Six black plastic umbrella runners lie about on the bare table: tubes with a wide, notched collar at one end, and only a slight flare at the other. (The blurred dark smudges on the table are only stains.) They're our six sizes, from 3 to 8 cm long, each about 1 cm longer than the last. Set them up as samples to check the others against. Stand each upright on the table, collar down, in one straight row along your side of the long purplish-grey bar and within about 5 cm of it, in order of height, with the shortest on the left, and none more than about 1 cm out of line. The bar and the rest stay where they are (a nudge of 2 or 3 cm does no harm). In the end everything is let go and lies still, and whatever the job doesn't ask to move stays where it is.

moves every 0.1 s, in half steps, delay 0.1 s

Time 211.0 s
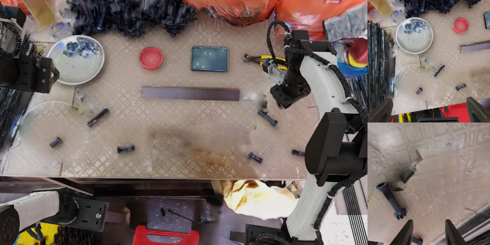C570 R583701337516598492583491556040 L423638328509587549598500482094

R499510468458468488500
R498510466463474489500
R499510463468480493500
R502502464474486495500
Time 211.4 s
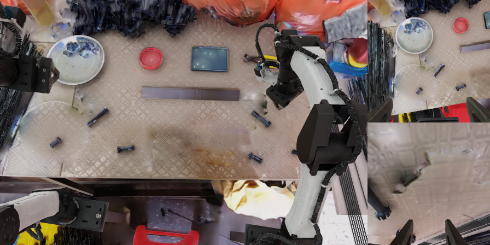C570 R582704337521596484575494565040 L423638328509587549598500482094

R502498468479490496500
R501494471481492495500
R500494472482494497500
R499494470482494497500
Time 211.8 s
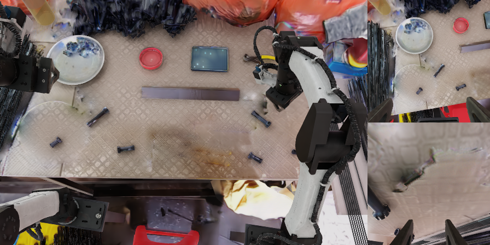C570 R583704337522596483574495567040 L423638328509587549598500482094

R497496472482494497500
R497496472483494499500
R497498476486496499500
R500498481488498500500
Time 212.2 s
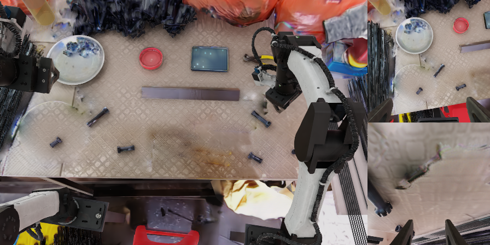C570 R582704335523595479573498569040 L423638328509587549598500482094

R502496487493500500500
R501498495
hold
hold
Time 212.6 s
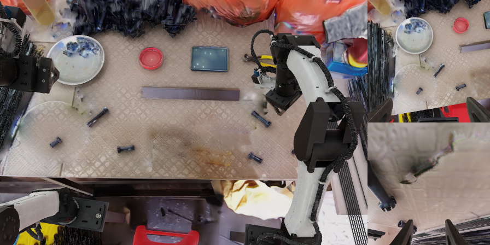C570 R583704333524594476572500569040 L423638328509587549598500482094

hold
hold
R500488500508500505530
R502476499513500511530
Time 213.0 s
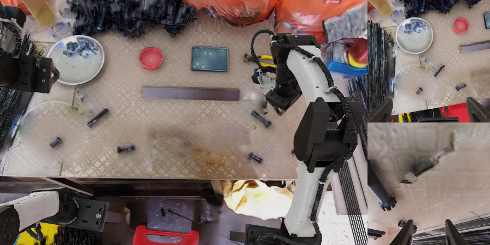C570 R583704333524594475572500569054 L423638328509587549598500482094

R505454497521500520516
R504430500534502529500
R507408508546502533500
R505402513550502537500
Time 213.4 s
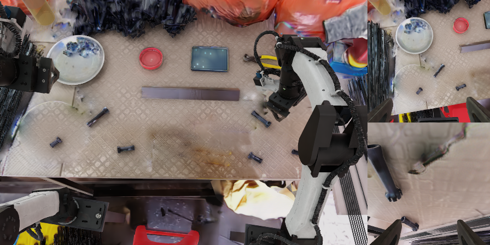C570 R584698330516597480572503570069 L423638328509587549598500482094

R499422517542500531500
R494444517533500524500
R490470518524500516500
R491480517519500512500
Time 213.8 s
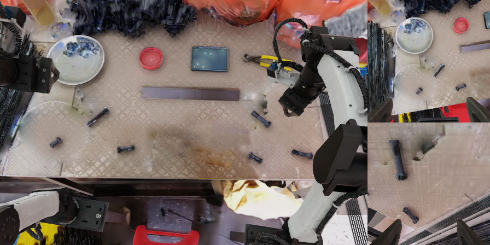C570 R585690330507599490572502570069 L423638328509587549598500482094

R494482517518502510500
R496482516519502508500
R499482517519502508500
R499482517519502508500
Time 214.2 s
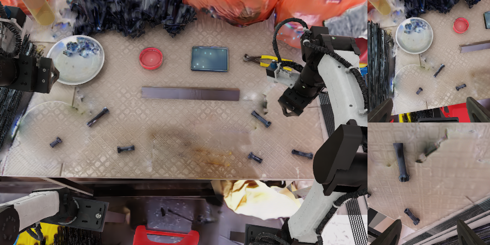C570 R584690330505600491571503570069 L423638328509587549598500482094

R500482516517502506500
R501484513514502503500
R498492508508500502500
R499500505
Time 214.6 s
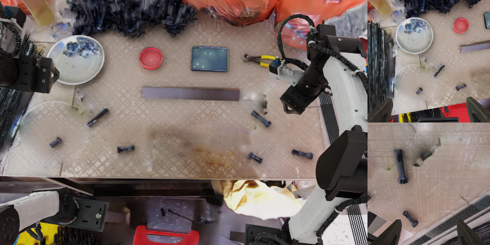C570 R584687332502600499572499569069 L423638328509587549598500482094

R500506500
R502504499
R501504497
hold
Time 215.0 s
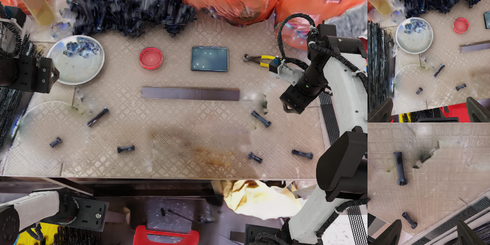C570 R584687332502600500572499570069 L423638328509587549598500482094

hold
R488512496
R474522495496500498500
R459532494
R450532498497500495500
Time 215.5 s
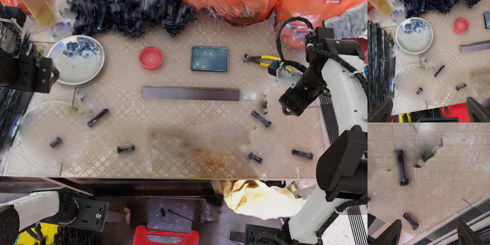C570 R582690330502600497572501570069 L423638328509587549598500482094

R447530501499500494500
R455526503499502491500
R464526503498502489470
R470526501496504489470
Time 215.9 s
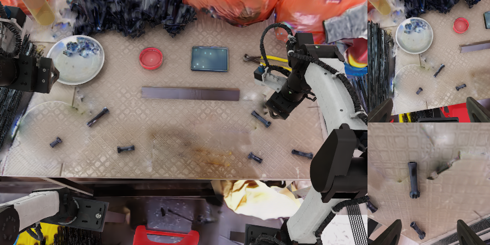C570 R574694330502600496570502571056 L423638328509587549598500482094

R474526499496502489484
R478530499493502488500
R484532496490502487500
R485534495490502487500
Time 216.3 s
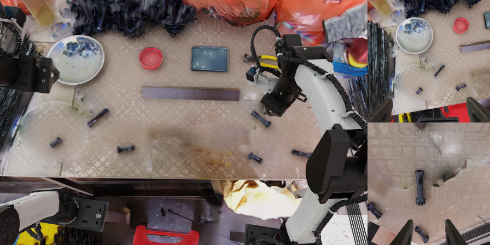C570 R570695330504600496570500572040 L423638328509587549598500482094

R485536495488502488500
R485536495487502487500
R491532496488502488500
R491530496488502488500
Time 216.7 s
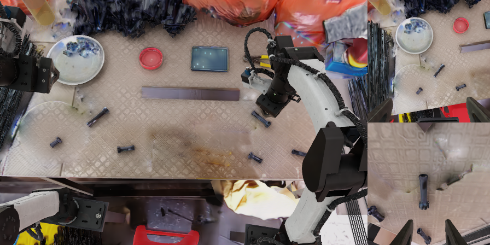C570 R568697329506600494570500572040 L423638328509587549598500482094

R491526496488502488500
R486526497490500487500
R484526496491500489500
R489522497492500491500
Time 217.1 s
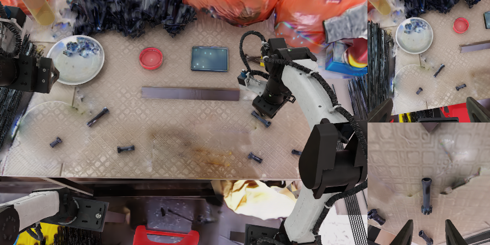C570 R566699329508599492569500572040 L423638328509587549598500482094

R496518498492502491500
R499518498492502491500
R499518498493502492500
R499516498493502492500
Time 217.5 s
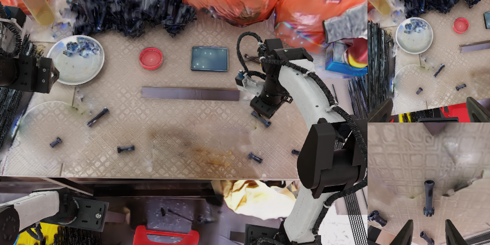C570 R566700329508599491569500572040 L423638328509587549598500482094

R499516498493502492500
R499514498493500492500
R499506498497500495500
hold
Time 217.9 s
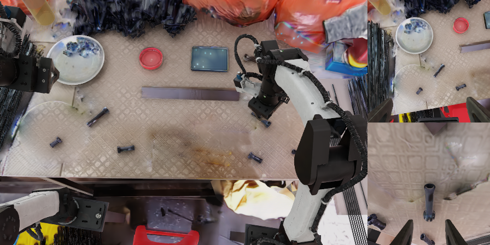C570 R565703329511599489570500572040 L423638328509587549598500482094

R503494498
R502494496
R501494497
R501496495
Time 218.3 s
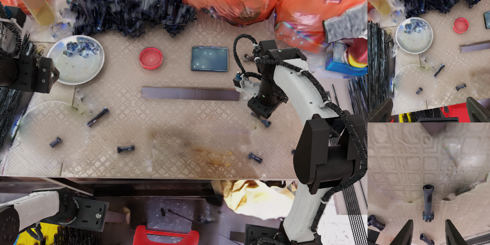C570 R566702329512599489570499572040 L423638328509587549598500482094

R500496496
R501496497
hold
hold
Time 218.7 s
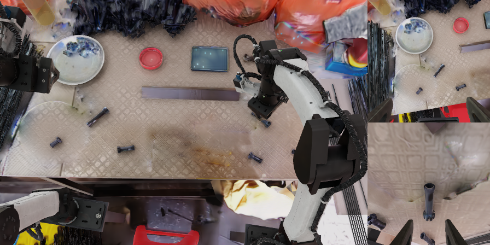C570 R566702329512599488570500572040 L423638328509587549598500482094

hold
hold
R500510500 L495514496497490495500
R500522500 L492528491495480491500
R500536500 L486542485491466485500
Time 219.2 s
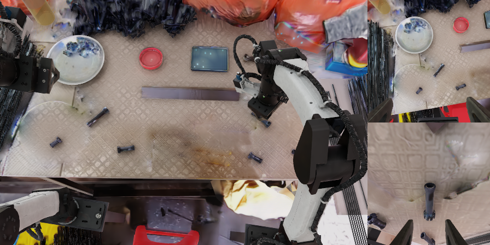C570 R566702329512599488570500572040 L423641328510588546599498484094

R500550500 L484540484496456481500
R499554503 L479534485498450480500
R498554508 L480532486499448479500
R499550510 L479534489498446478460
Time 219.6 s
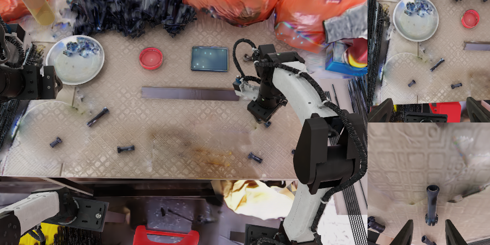C570 R566706327512598487570501572040 L421650324508591540599489505094

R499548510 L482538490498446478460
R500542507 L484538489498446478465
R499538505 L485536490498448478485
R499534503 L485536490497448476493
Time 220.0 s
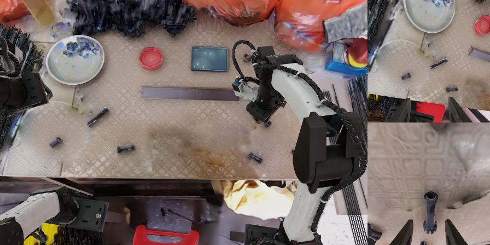C570 R566707328512599489570500572040 L418659321506593536593481531041

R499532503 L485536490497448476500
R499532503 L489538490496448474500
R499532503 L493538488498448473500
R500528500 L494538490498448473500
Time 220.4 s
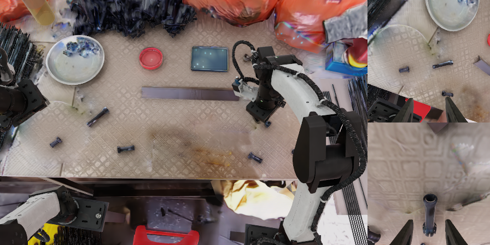C570 R566709328512599489570500572040 L414667318506595532580476555040

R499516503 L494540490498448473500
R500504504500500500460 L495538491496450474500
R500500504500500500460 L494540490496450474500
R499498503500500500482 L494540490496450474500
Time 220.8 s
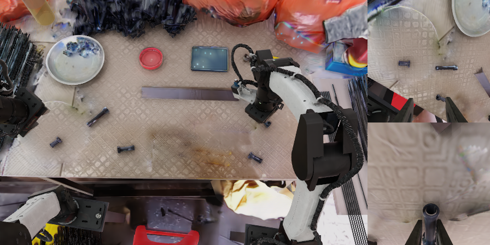C570 R566712328512599488570500572013 L412675315508596528561473575040

R499498503500500500488 L494542490496448474500
R498482504504502502488 L495542491496448474500
R497466502508504502488 L495542491497450476500
R489448504523510507490 L495542491496450474500
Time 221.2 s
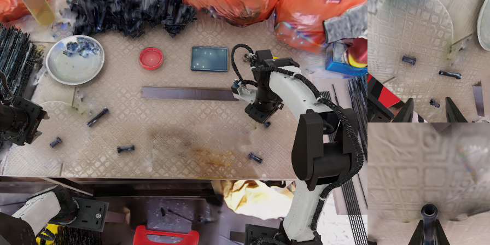C570 R566712328512599488570500572013 L410684312511596525537473589040

R481430504537516511490 L495544491496450474500
R468416505550520517490 L497540495495448473500
R454410513557522522490 L500540496494450474500
R438424521560522522490 L501536497493450472500
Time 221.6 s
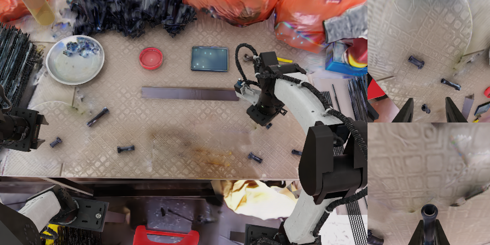C570 R565706326510600499574493566013 L408690310514596524514474595040

R429438521559524525490 L502534496491448473500
R425452519559524525490 L502528496490448471500
R424452525562526526490 L505526497490448471500
R422452530565526527490 L505522497489448469500
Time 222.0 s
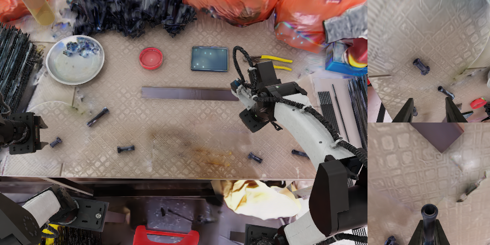C570 R555701324502597523582485556013 L406695310518596524484479597041

R424448536568528527490 L510522497489448469500
R428448539568530527490 L511520496489448469500
R432446543570532528490 L513520495486448469500
R433444547572532527490 L511520496486448469500
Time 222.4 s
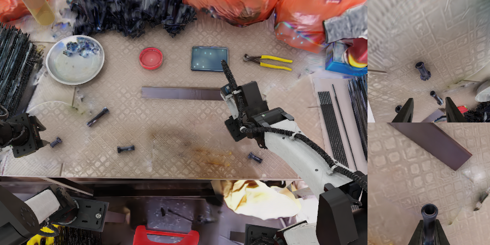C570 R543702323497590544588481544013 L405698310522595524460486590041

R432440550573532529490 L511520496486448469500
R435438560574534530490 L513518495489458474500
R442436567575534532490 L513518495492470479500
R462442576575536532490 L514512496495482484500
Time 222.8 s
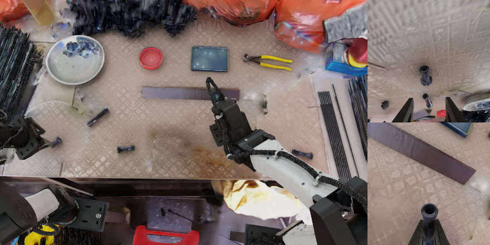C570 R533701326496575565593479530013 L405701310525594524441494581041

R479454578572534531490 L514508496496488486500
R495462570571534530490 L514504496497492488500
R499456564572532531490 L515504494497494488500
R494448557575530532490 L515504494497496488500
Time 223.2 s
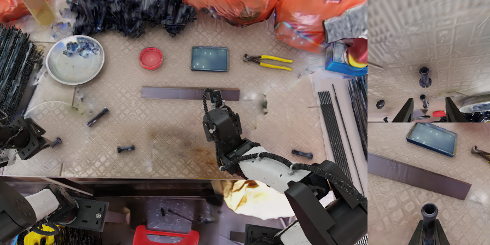C570 R532705333502557582597480512013 L405702310525594525439495579041

R494446548576528534490 L515504491497496488500
R497452534573528533490 L514502492497498490500
R502458522568528532490 L512500493498498492500
R505464513559522528490 L509500495
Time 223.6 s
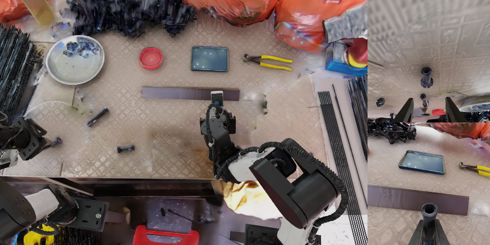C570 R530705339508530595599490495013 L406702310528593526437497578041

R509470507547518523490 L508500493
R508470502533512515490 L505500492
R507476500521508508490 L505500492
R504482502515506505490 L503500493
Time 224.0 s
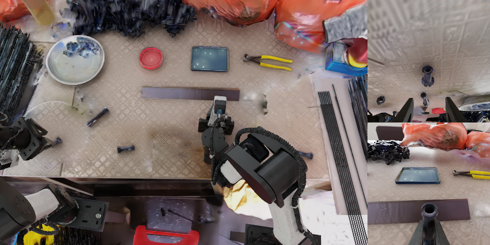C570 R531705341512516598599499488013 L406702310529592525437498578041

R503482501512504504490 L502500496
R501488502509504504490
R501494502508502502490
R499492503508502502490
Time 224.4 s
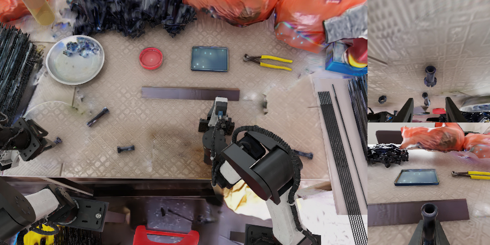C570 R531705341513514598599501487013 L407702309530592525437500578041

R498492501
R498492501
R498492501
R498492501
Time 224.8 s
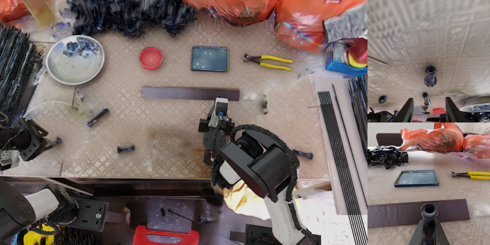C570 R531705341513512598599501487013 L407702309530592525437500578041

R498492501
R498492501
R498492501
R498492501
R500492500
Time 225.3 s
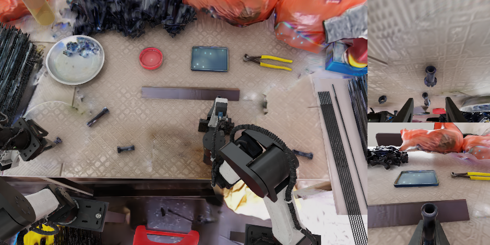C570 R531705341513512598599501487013 L407702309530592525437500578041

R500494500
R498494501
R498494501
R498494501
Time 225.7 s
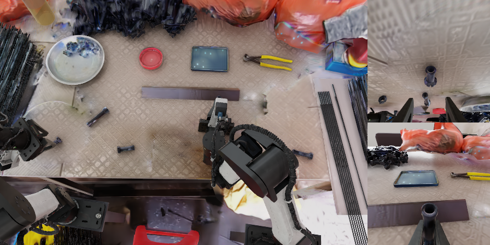C570 R531705341513512598599500487013 L407702309530592525437500578041

R498494501
R498494501
R498494501
R500494500
R500496500
hold
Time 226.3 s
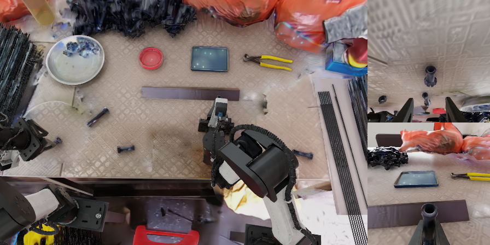C570 R531705341513511598599501487013 L407702309530592525437500578041

hold
hold
hold
R500498500498500501529 L498512501
R500498500498500501529 L498524504
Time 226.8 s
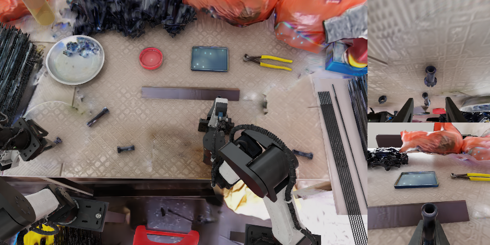C570 R531705341513511599599501487018 L407702309530592525437500578041

R500500500498500501523 L498536504
L493544509
R499494491 L489542513505500504500
R498488480 L487536517506500506500
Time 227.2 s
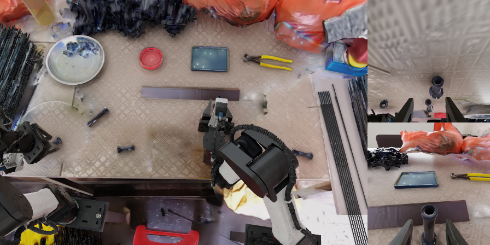C570 R531705341513511599599501487041 L408708307532592522437503578041

R502480461 L485528518507500508500
R510470443496500498500 L487522517507500508500
R526468434485494490500 L488514514506500506500
R535468430476490484500 L488510512505500504500
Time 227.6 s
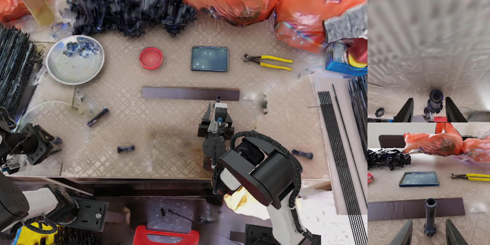C570 R531700333511512599599500489041 L408711308531592523437502578041

R549476434466484478500 L490506511
R551494437458478472500 L492506510
R558518442450474467500 L493504509
R568538443444472461500 L493504509
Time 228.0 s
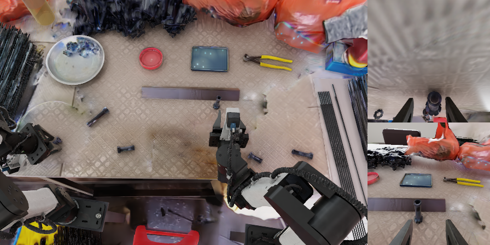C570 R538688324505520598600495496041 L407712309530592524437501578041

R574554444438468455500 L494504506
R575562441436466455500 L496504505
R574568440433464454500 L497502502501500502460
R572572438431462455500 L498502501501500502460
